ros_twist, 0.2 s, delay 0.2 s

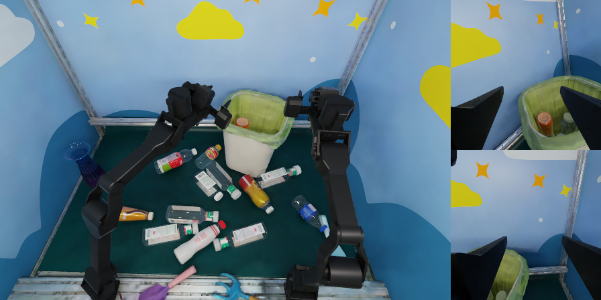R 459 -340 459, 100 -8 -1, -8 -100 0, 79. L 502 -47 419, 81 -59 -2, -57 -78 -26, 77. Camera -139 -67 889, 65 0 -76, 1 -100 1

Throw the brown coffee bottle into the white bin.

right_twist: {linear: {x: 0.000, y: 0.000, z: 0.000}, angular: {x: 0.00, y: 0.00, z: 0.00}}
right_gripper: {position: 0.079}
left_twist: {linear: {x: 0.029, y: 0.224, z: -0.204}, angular: {x: 0.98, y: 0.32, z: 0.15}}
left_gripper: {position: 0.077}
